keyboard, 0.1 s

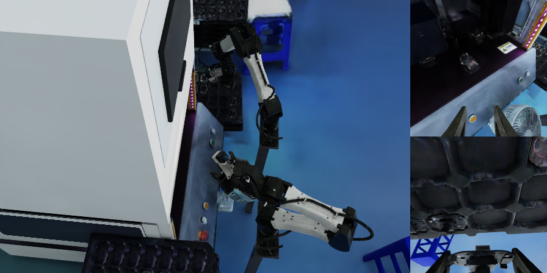R 129 1549 1298, 20 98 -4, 11 2 99, 69. L 39 1217 625, -67 47 58, 66 0 75, 32. Camera 1431, 0 85 53, 100 0 0

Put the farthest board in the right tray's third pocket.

R> f1 w2 x6
